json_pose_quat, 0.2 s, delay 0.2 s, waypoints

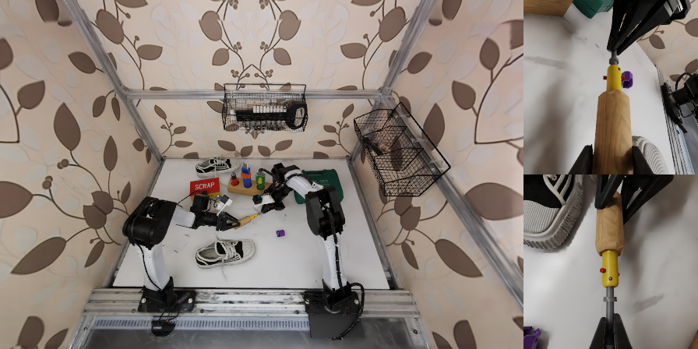R 349 -54 75, -25 56 -79, 91 42 1, 6. L 299 68 55, -1 -96 -29, -68 -21 71, 30. Camera -123 -57 912, 63 1 -77, 1 -100 -1
{"right": {"position": [0.349, -0.054, 0.075], "rotation": [0.273, -0.507, -0.798, -0.179], "gripper": 0.006}, "left": {"position": [0.299, 0.068, 0.055], "rotation": [0.557, 0.747, -0.294, 0.213], "gripper": 0.030}}

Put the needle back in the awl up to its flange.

{"right": {"position": [0.345, -0.045, 0.072], "rotation": [0.274, -0.512, -0.793, -0.185], "gripper": 0.000}, "left": {"rotation": [0.557, 0.747, -0.295, 0.213], "gripper": 0.000}}
